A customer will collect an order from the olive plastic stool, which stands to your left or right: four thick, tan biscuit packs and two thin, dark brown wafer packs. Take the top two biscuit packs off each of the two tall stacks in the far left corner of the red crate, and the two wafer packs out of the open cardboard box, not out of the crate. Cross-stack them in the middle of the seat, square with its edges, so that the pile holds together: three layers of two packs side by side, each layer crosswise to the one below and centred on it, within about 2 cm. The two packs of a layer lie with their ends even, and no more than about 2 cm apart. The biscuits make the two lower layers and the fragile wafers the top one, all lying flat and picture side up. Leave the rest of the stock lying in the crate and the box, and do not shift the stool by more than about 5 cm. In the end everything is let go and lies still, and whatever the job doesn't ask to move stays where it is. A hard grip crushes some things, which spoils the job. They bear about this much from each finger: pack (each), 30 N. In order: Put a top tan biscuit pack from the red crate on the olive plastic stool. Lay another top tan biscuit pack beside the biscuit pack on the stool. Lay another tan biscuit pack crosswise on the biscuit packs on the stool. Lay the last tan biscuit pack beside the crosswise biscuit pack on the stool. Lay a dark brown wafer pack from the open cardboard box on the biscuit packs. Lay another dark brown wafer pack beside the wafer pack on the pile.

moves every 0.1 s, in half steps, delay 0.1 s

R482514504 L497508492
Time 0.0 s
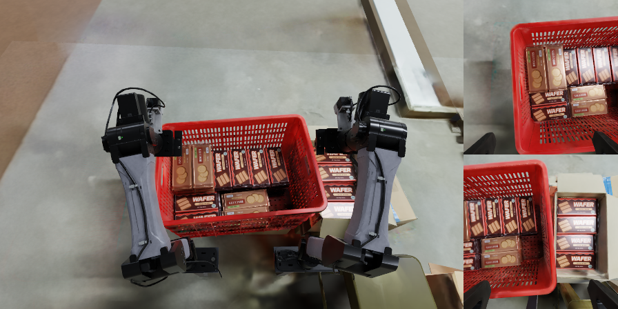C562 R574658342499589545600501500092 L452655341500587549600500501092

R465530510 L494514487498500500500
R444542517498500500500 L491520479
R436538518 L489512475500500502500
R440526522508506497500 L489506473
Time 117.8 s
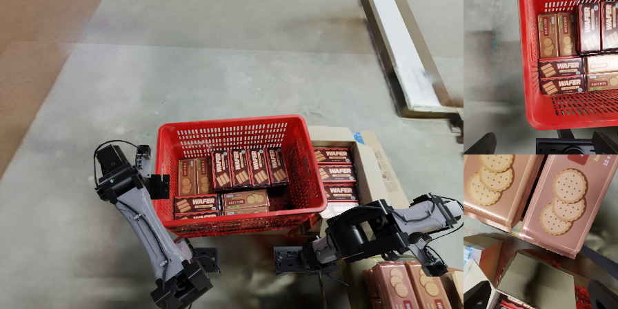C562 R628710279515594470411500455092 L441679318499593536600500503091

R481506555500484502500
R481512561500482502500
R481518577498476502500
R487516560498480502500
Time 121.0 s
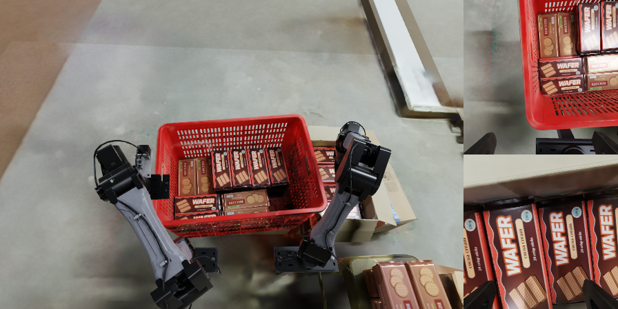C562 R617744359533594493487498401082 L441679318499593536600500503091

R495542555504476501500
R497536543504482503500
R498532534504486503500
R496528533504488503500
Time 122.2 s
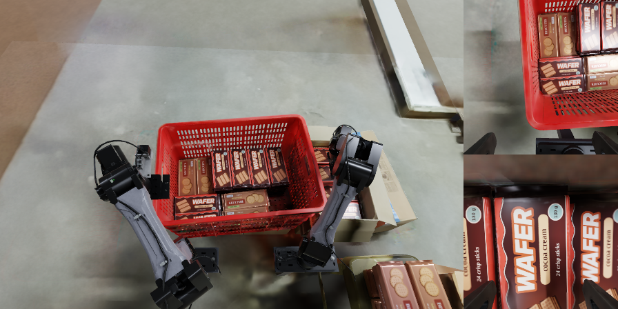C562 R617755365535594497496498400082 L441679318499593536600500503091

R490510517503492506500
R492510517503492506500
R492510515503492506500
R494508515502494504500
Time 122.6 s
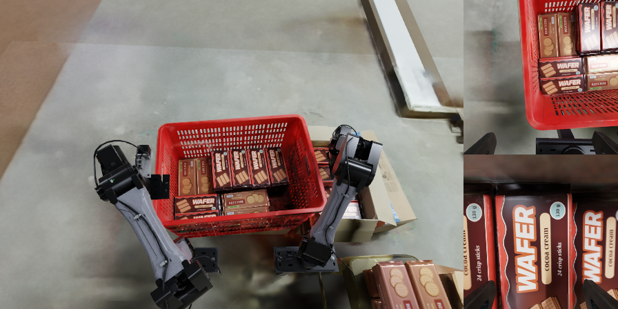C562 R617756365534594498498499400082 L441679318499593536600500503091

R496504513
R497500510
R499498506
hold
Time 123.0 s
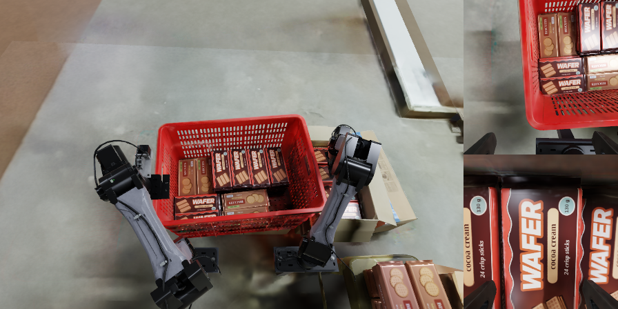C562 R616757367532595500500500400082 L441679318499593536600500503091

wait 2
R502506498
R502514498
R501520496
R499524494
R499518494
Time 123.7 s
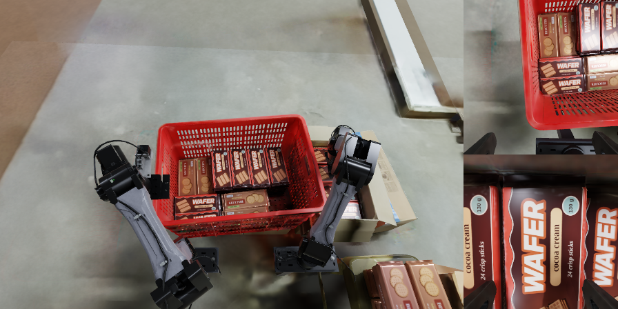C562 R616758367533595500500500400082 L441679318499593536600500503091

R499510494
R499506494
R499506492
R499506492
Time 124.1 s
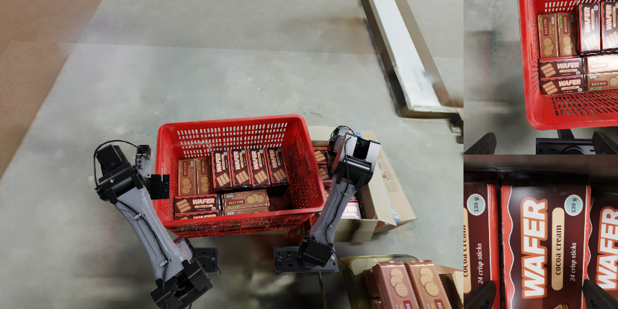C562 R616759367533594501500501400082 L441679318499593536600500503091

R499506492
R499516490
R499526490
R499534490
R497536490
R497532492
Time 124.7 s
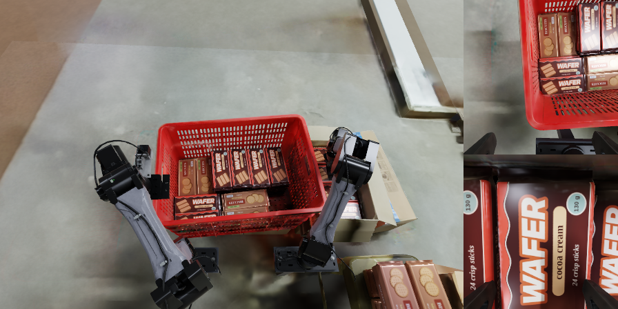C562 R616762367533594500500500400082 L441679318499593536600500503091

R497534492
R497532492
R497530494
R497528494
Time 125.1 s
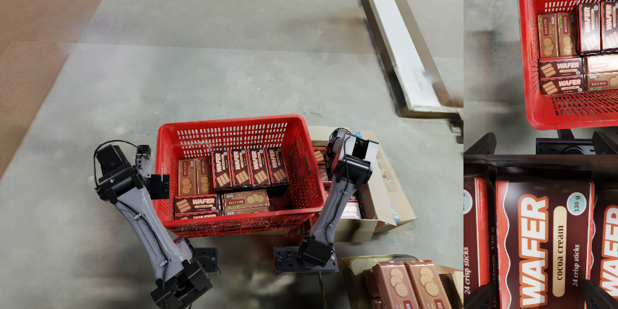C562 R616763367533594499500499400082 L441679318499593536600500503091

R497528494
R497528494498500502495
R497528494498500502495
R498526496500500502492
R498526498500500502492
R498526500502500502492
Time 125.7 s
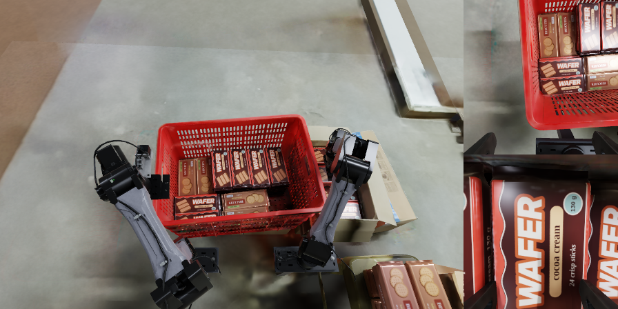C562 R616763366533594498501497400073 L441679318499593536600500503091

R498526502502500502492
R496526501502502502492
R496526499502502504492
R496526499502502504492
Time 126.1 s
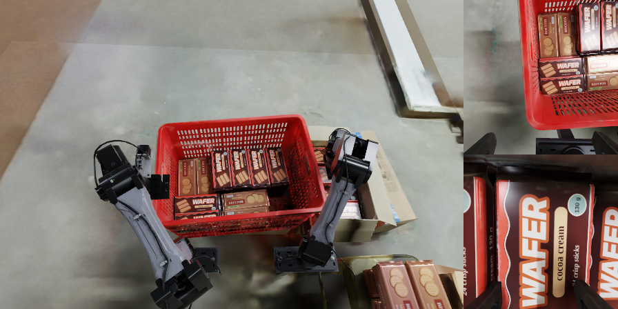C562 R617763367534594499502498400064 L441679318499593536600500503091

R496526497502504504492
R495526495501504504492
R495526495501504504492
R495528493501504504492
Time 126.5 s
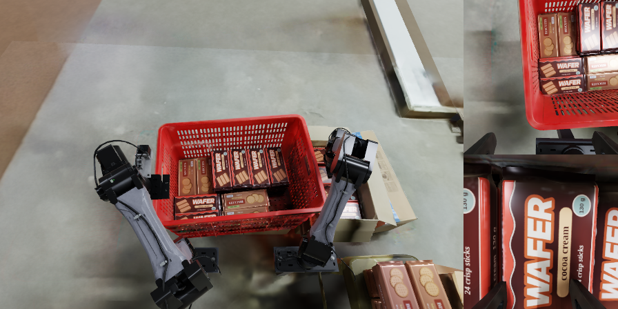C562 R617763367534594499502499400056 L441679318499593536600500503091

R497528492501504504492
R497528490501504504492
R495528489499504504492
R495528489499504506492
